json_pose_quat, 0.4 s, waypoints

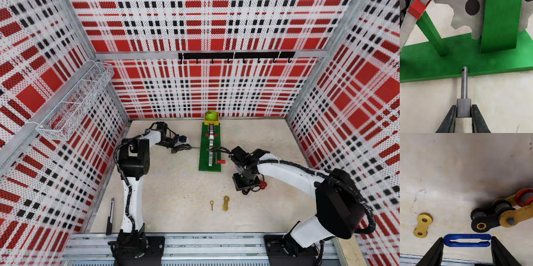R 224 -147 71, -2 -1 -100, 20 -98 1, 56. L 474 128 47, 6 -87 -48, -97 7 -25, 18. Camera -50 52 806, 64 0 -77, -1 -100 -1
{"right": {"position": [0.224, -0.147, 0.071], "rotation": [0.005, 0.995, 0.100, -0.013], "gripper": 0.056}, "left": {"position": [0.474, 0.128, 0.047], "rotation": [0.290, 0.541, -0.671, 0.417], "gripper": 0.018}}

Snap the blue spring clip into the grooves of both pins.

{"right": {"position": [0.240, -0.184, 0.080], "rotation": [0.002, 0.963, 0.268, -0.005], "gripper": 0.041}, "left": {"gripper": 0.003}}
